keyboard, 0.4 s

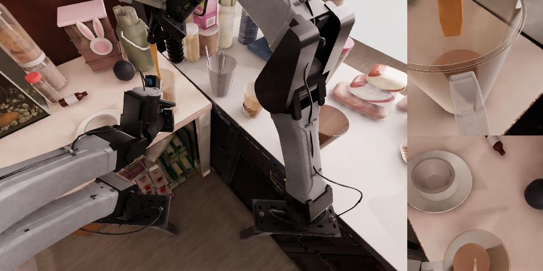R -132 266 438, -73 68 0, -10 -11 99, 2. L -135 451 365, 7 55 83, 100 0 -8, 14. Camera 553, -2 86 52, 100 2 0

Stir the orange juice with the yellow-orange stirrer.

R> a10 f50 w6 k5 q1 l3 x2 L> x4
